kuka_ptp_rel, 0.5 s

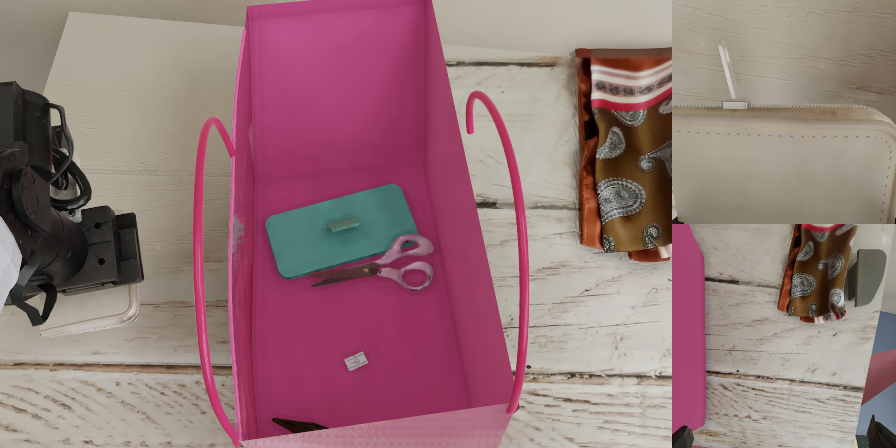R joints -13 78 99 -84 -6 -12, 281 -257 303, 47 4 -88, 10 -99 1, 92. L joints 3 91 74 -63 2 -4, 316 274 127, 19 -1 -98, 19 -98 5, 80. Camera 56 36 802, 42 1 -91, 2 -100 0

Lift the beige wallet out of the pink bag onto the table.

L: PTP_REL {A1 2.99, A2 4.17, A3 -8.39, A4 12.43, A5 -1.41, A6 2.05}
L: GRIP(76.3)
